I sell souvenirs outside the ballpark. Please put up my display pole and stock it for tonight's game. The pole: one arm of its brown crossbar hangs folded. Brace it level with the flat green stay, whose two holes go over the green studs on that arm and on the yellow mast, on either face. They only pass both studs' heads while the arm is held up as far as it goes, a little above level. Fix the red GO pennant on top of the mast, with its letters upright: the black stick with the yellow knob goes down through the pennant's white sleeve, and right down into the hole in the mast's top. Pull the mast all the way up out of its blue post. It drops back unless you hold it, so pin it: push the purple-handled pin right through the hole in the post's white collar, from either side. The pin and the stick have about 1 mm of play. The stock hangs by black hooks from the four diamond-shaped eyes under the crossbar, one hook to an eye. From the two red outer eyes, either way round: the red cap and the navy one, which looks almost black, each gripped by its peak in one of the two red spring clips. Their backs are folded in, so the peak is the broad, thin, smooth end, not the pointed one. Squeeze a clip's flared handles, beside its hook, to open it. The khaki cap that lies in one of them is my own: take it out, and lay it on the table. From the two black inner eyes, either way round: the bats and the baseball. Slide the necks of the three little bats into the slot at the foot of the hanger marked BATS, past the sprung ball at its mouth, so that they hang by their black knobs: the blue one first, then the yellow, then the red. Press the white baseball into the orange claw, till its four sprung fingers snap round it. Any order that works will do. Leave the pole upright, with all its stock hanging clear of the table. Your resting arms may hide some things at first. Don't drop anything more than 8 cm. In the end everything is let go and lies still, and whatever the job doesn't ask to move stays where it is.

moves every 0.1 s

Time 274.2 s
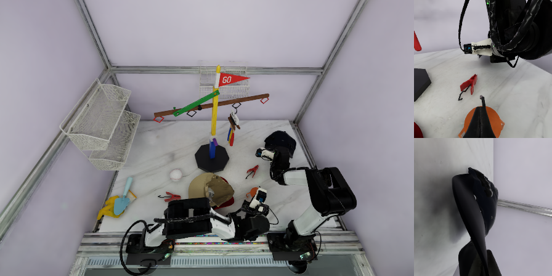C551 R603696394538537585509407536004 L561691330540513591591500459000

R500451511512500500496
R500466508510500500496
R500471507508500500496
R500469508510500500496
R500467509510500500496
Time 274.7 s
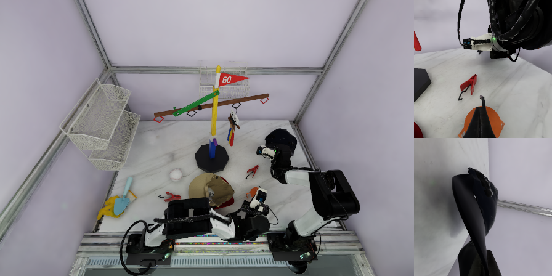C551 R603694395538537585509407536004 L561691330540513591591500459000

R500467509511501500496
R499471508510500500496
R500481504507500500496
R500492501503500500496
hold
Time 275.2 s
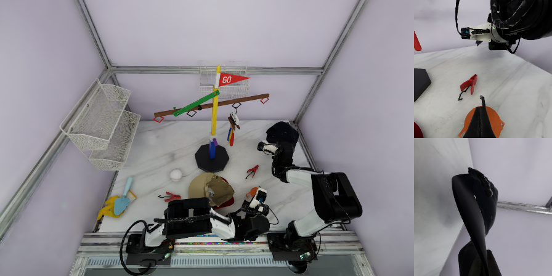C551 R603686397538529588510404528004 L561691330540513591591500459000

hold
hold
L499504495497499502517
L497508491494497503517
L498506492493496503530
L500502493494496501518
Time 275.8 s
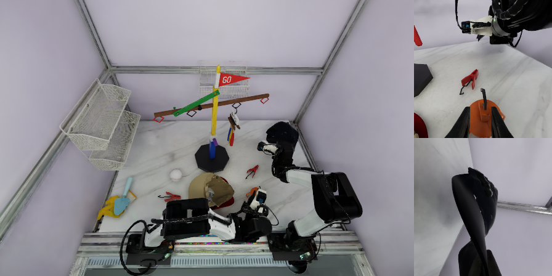C551 R603686397538529588510404528004 L561693328539518590592501460029

L501504503494494501519
L498509512495492502511
L501514514495494502506
L502519513495495502500
L504524511495497503500
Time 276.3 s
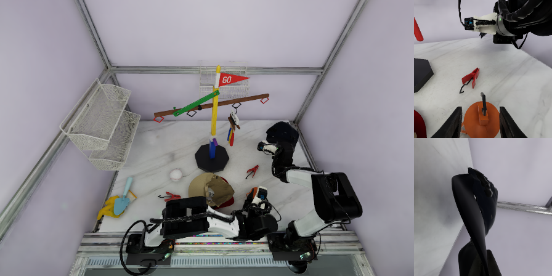C551 R603685397538529588510404528004 L561692330535522591594497465044

L505525507496498504500
L505526505496499504500
L505524505496499504500
L505523506496498503500
L505523507497498503500
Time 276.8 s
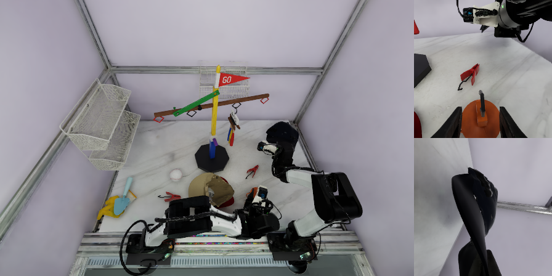C551 R603685397538529588510404527004 L563696332533525591594497466044

L504522506497498503500
L503520506499499504500
L503516506500499503500
L503513505
L503512504
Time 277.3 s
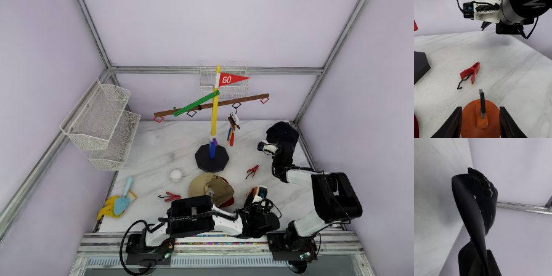C551 R603685397538529588510404527004 L563698332533526591594497467044

L502513504500499503500
L502513504500499503500
L502513504500499503500
L502511503500499503500
L501505502
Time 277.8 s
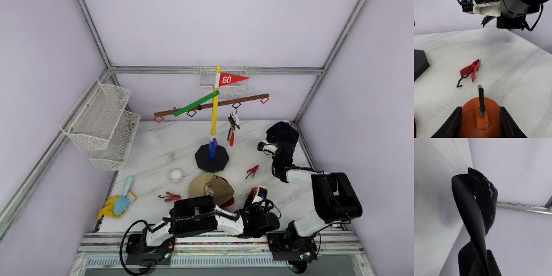C551 R603685397538529588510404527004 L563701333532527591595499467044

hold
hold
hold
hold
hold
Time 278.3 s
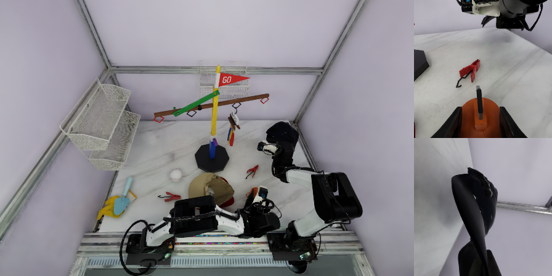C551 R603685397538529588510404527004 L564701333531527591595500467044

hold
hold
hold
hold
L500499500500500500491
L500499500500500500491
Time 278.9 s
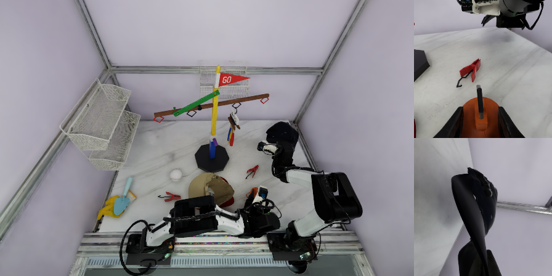C551 R603685397538529588510404527004 L563701333531527591595500467038

L500499500500500500482
L500499500500500499482
L500499500500500499482
L500499500500500499486
L500499500500500499488
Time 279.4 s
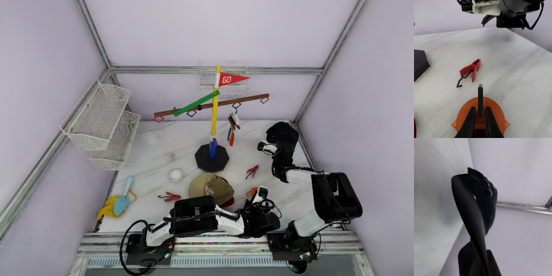C551 R603685397538529588510404527004 L563701333531527591595500468012

L500499500500500500491
L500499500500500500495
L500500500500500500495
L497485500499500502495
L495470500499500505490
L497456500500500502490
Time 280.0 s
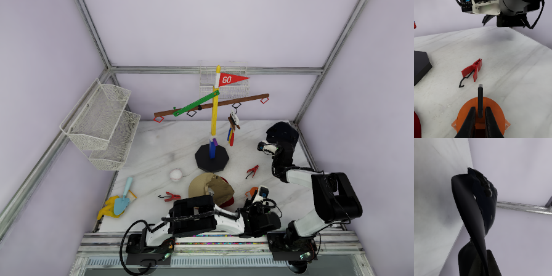C551 R603685397538529588510404527004 L563699333530529591595504468011

L501443500500500496490
L502456500500500495490
L500474499500500497490
L498491499
L497497499
